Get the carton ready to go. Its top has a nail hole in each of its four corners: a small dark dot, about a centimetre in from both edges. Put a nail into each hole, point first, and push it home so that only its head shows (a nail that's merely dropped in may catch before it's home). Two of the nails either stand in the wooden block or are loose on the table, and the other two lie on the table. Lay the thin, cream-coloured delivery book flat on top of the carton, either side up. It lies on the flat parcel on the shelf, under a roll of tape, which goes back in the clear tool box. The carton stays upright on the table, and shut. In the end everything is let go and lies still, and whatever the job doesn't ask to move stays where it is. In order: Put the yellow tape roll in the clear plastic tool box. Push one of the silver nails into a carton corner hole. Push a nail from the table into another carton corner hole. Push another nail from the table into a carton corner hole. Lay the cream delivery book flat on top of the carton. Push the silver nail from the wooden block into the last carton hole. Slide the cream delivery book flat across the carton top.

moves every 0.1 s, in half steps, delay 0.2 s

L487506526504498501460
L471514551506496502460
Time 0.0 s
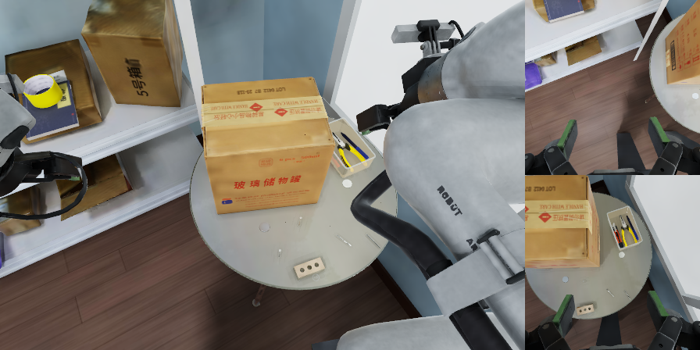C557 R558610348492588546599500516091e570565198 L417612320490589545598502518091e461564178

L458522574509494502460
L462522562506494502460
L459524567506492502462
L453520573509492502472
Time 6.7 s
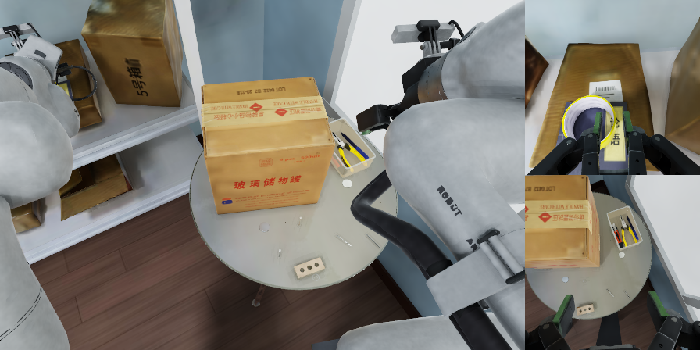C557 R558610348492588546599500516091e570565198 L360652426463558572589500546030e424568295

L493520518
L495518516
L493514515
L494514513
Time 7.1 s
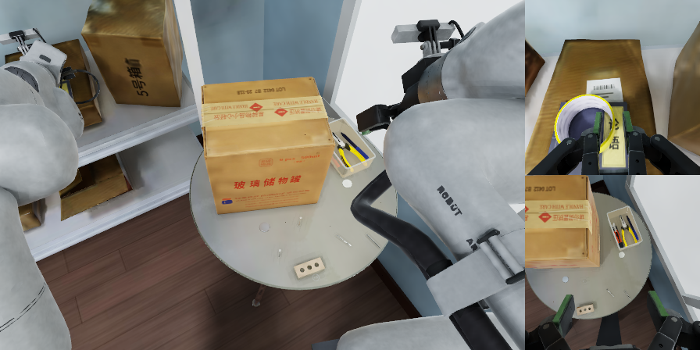C557 R558610348492588546599500516091e570565198 L359656428463558572589500546030e423572298

L494514513
L496514512
L497512510
L498510509
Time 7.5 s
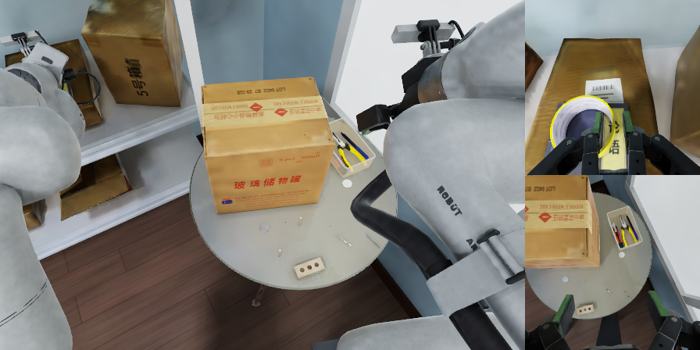C557 R558610348492588546599500516091e570565198 L358659430463558572589500546030e423574299

L497506507
L498502506500500500470
L499500504500500500470
L500500503500500500472
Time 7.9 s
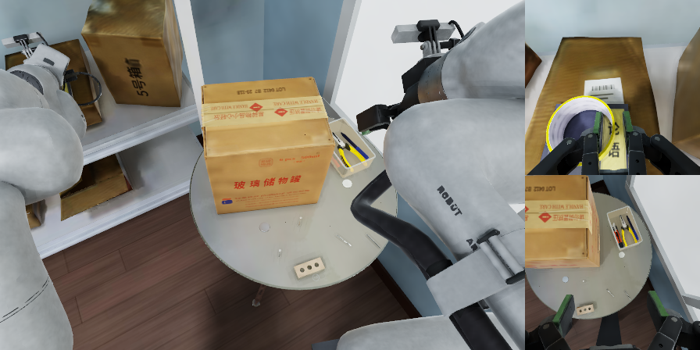C557 R558610348492588546599500516091e570565198 L358660430463558572589500546028e422575300

L502500501500502500483
L502502501500502500492
L500502500500502500492
L500502500500500500492
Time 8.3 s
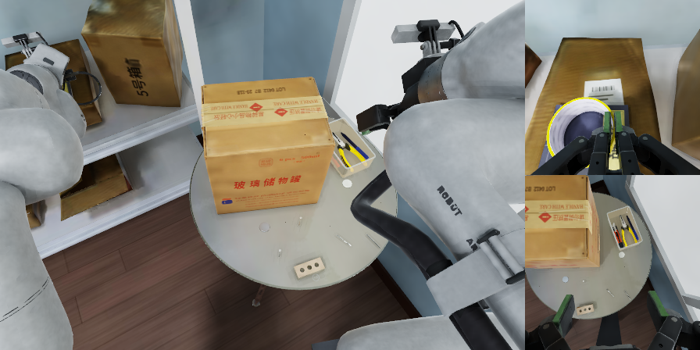C557 R558610348492588546599500516091e570565198 L358660431463558573589499546009e422576300

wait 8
L503478493
L505454484
L512430466
L519412448
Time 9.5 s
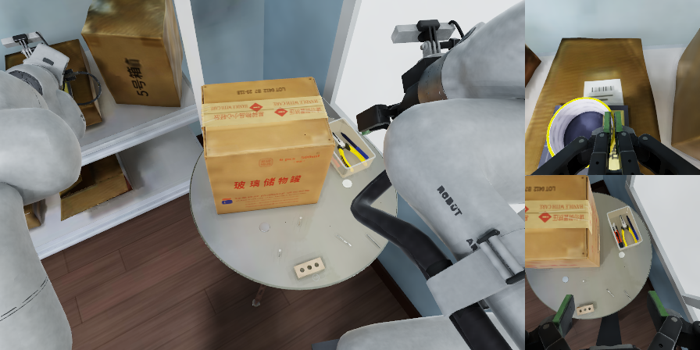C557 R558610348492588546599500516091e570565198 L358659431463558573589499546009e422574299

L524404429
L526426431
L536434421494502498492
L545440416491504498492
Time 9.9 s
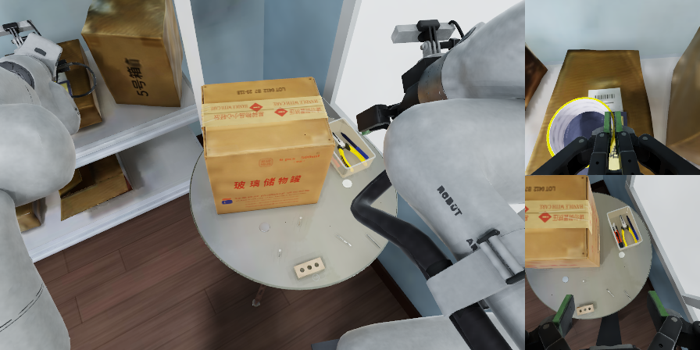C557 R558610348492588546599500516091e570565198 L358647428462555574589499546009e424569295

L556436409491508498492
L550448422493506499492
L560450420493512499492
L568456416493516499492
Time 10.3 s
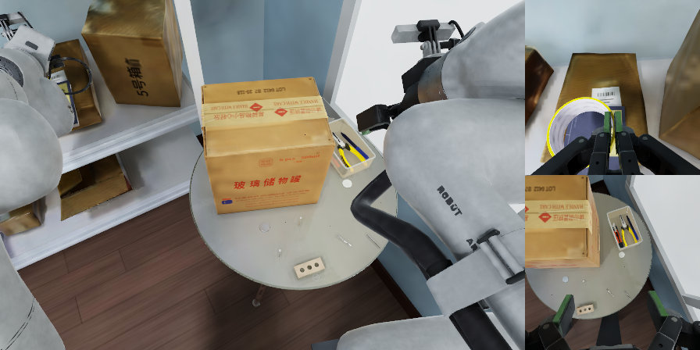C557 R558610348492588546599500516091e570565198 L362639421463555575589499545009e426560287

L578454411494518498492
L559460421494514498492
L563460420494514501492
L571462419494516501492
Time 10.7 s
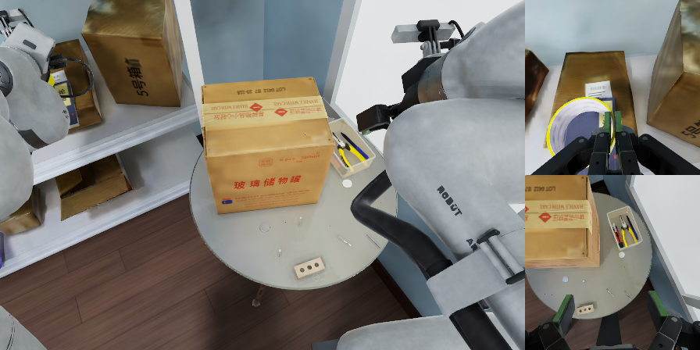C557 R558610348492588546599500516091e570565198 L370634414469556577592499538009e426553278

L584462416494518501492
L563470425494512501492
L560472420495512503492
L566472419493514505492
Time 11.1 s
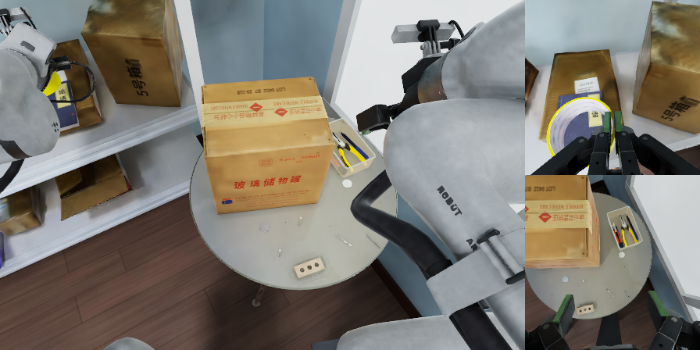C557 R558610348492588546599500516091e570565198 L380628408477556580595497530009e425548267

L575470417493516505492
L555478426493510505492
L556482425492510506492
L563488425489512507492
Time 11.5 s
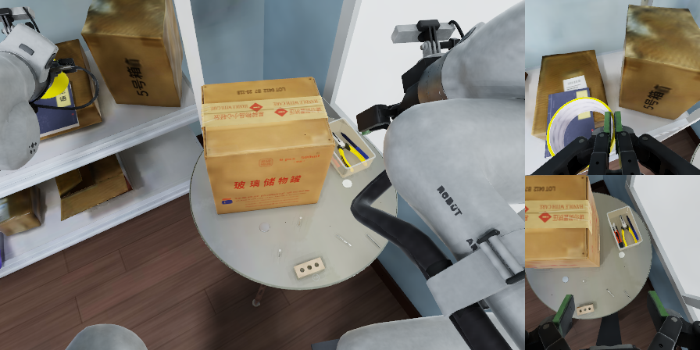C557 R558610348492588546599500516091e570565198 L390623401485555582598496521009e425545258

L572486427491514508492
L554488446494510508492e521486455
L557486449492510509492e501490439
L572484450492512509492e496492429
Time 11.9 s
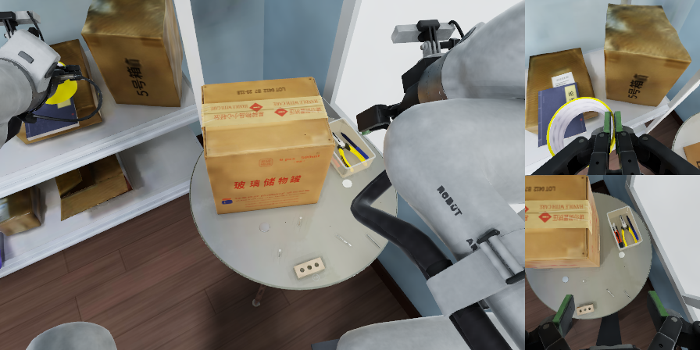C557 R558610348492588546599500516091e570565198 L398620392492555583599496512009e427543252

L591468448495518509492e510488431
L583454454499516507492e496488422
L594442448502518507492e481490402
L606436442505522507492e470490388
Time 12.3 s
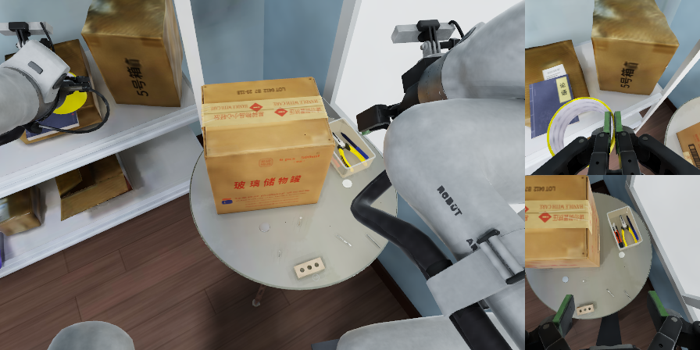C557 R558610348492588546599500516091e570565198 L405624388495559580600497508009e434542253

L620436435505524504492e460492378
L607444438506520502492e449494382
L618450434506522499492e442496378
L626454430505524497492e438500377
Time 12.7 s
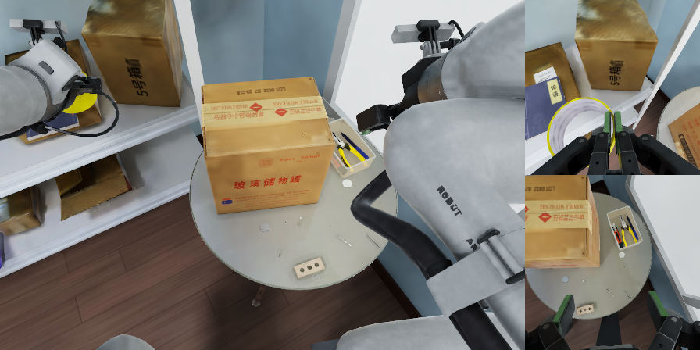C557 R558610348492588546599500516091e570565198 L413620385499559580600501501009e438540250

L636458428505524497492e435502380
L617466438504520495492e435504393
L623468440505520494492e439506401
L624468446507520495492e447506413
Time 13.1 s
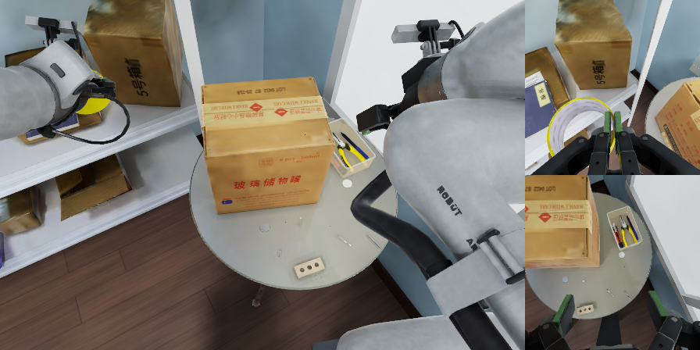C557 R558610348492588546599500516091e570565198 L424617380506560580600502491009e437540243

L619466455509518495492
L582466469509512495492
R484498507494492498460 L574472470508510496492
R469494513489484494460 L573478467507510498492
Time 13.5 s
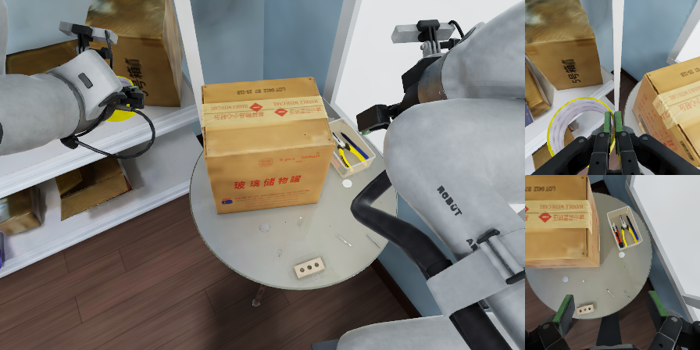C557 R558610348492588546599500516091e570564199 L442615374516560578598500480009e434540236

R454490519484476492460 L589480464506514499492
R462490518486480491460 L572480468507510501492
R461488522482478490463 L574480470507510501492
R461488522480476489473 L575482468507510501492
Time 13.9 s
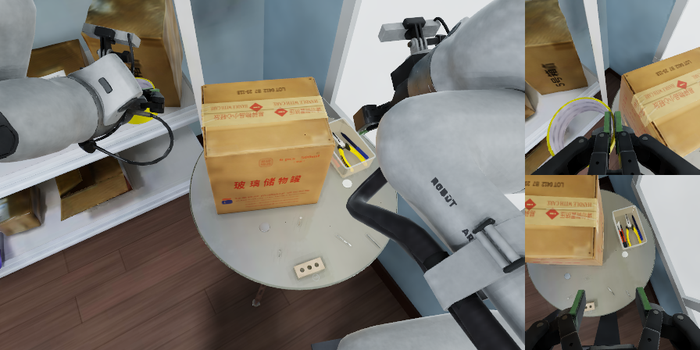C557 R553610349491590543597499524057e572561202 L453614370521560577597499474009e434540233

R455486523479472488484 L585482466507512501492e486504463
R465486521484478492494 L565482471507510501492e484506466
R461486522482476490500 L573478474508512499492
R458486523481474492500 L581474476510514498492
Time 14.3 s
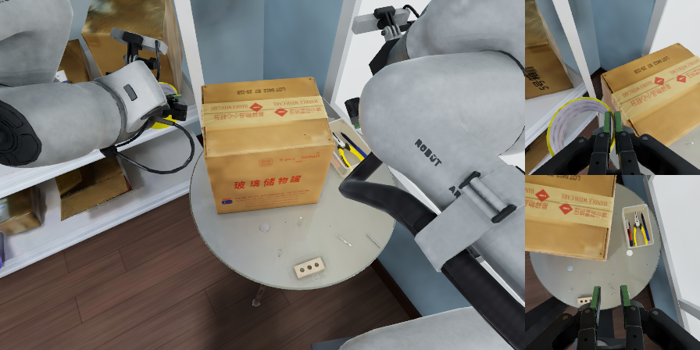C557 R547609352491593535594496534031e574555211 L464615367526561575595500468009e434540232

R451484522479472491500 L591478474508514496492
R459486518482478493500 L573480477507512498492
R457486522482478493500 L577482475507512498492
R454486522481476492500 L581482473507514498492
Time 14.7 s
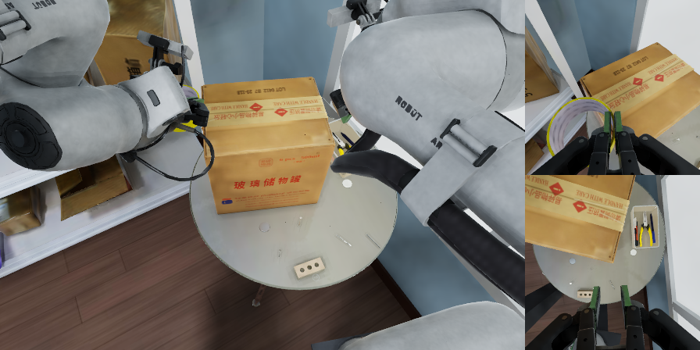C557 R541608355492596527589495545031e574549219 L475614364532560573592499460009e434540232

R448484522479472491500 L594484470507516498492
R458486520482478493500 L575484474507512498492
R457486522482476493500 L580484475507512498492
R454486522481476492500 L583484474505512497492
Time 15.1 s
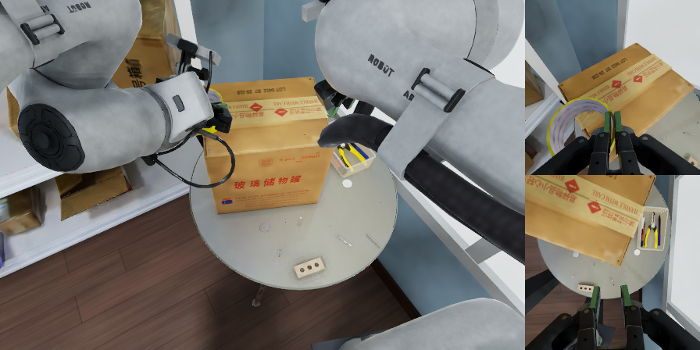C557 R535607357494598519583494555031e572545229 L486614361538560570588500453009e434540232

R448482522478472492500 L594484473507514495492
R456484519484478495500 L576486479505510497492
R455484523481478495500 L579488479505512497492
R454486522479476494500 L583490480505512497492e495500509
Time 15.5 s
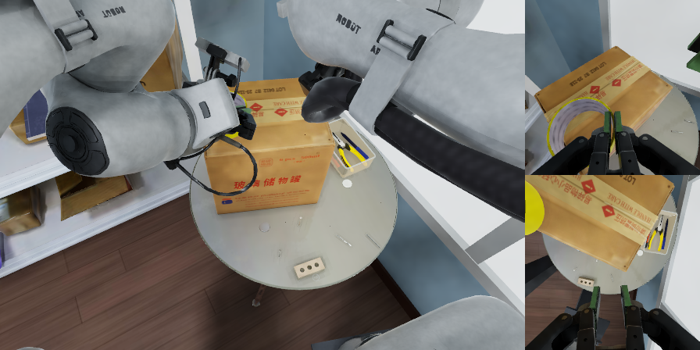C557 R529606360497599511577495564031e570542238 L498613358543559568585500447009e435540233

R451484522479474494500 L592488479505514497492
R455486520484478495500 L578488483505512497492
R470488514487486497500 L566486489504510498492
R484490507491492498500 L555484493503508497492
